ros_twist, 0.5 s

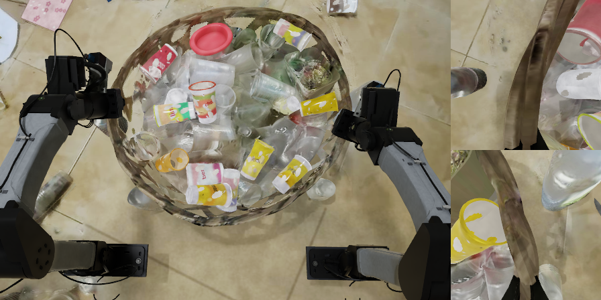R 354 -304 266, 44 3 -90, -31 -93 -18, 10. L 388 270 318, 41 -25 -88, -5 -97 25, 6. Camera 86 -9 1085, 23 2 -97, 1 -100 -2

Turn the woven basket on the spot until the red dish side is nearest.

right_twist: {linear: {x: 0.118, y: -0.003, z: 0.005}, angular: {x: 0.00, y: 0.00, z: 0.40}}
right_gripper: {position: 0.001}
left_twist: {linear: {x: -0.111, y: -0.021, z: 0.001}, angular: {x: 0.02, y: 0.00, z: 0.41}}
left_gripper: {position: 0.000}
